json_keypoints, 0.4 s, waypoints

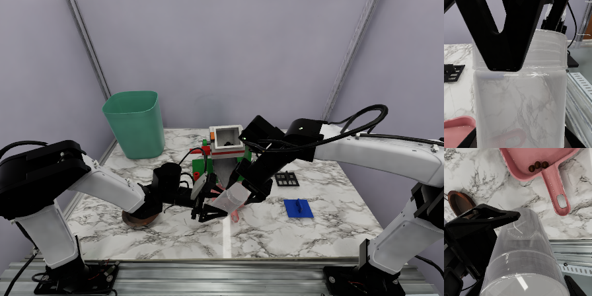R 161 -44 190, 3 50 -86, -40 -79 -47, 62. L 166 -6 130, -7 -98 -19, -100 7 2, 62. Camera -176 7 636, 77 -1 -64, 0 -100 1
{"right": {"points": [158.0, -104.0, 293.5, 177.6, -11.5, 209.1, 144.8, -76.0, 170.5]}, "left": {"points": [174.6, 111.9, 152.9, 125.2, -2.8, 130.6, 207.5, -8.3, 129.0]}}

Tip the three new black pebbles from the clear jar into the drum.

{"right": {"points": [157.3, -104.2, 293.5, 176.9, -17.3, 205.6, 143.9, -71.3, 173.5]}, "left": {"points": [174.9, 111.5, 155.1, 138.3, -4.4, 133.8, 196.0, -8.2, 133.5]}}
